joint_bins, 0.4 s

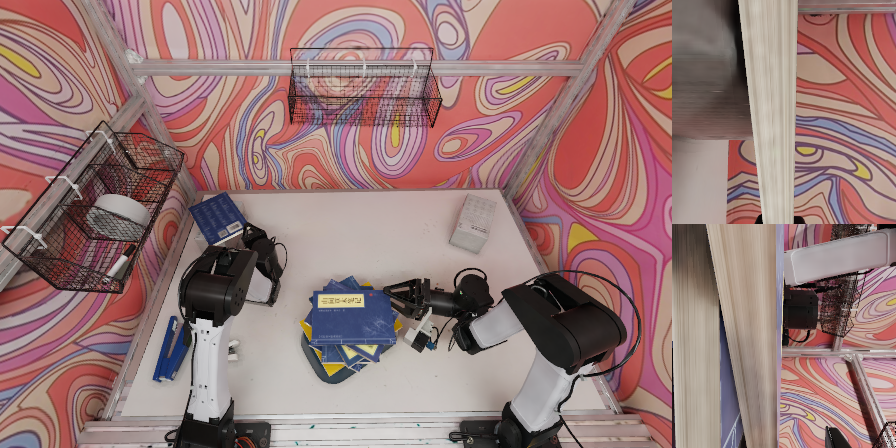R joints 18 108 23 84 -61 -92, 277 -61 132, 19 98 0, -2 1 100, 38. L joints -11 131 54 76 -40 -91, 520 322 90, 87 50 -2, 1 2 100, 10. Camera -51 66 798, 64 -1 -77, -1 -100 0

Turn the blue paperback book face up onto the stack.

126 125 127 126 127 128 103 128 123 126 125 128 128 1
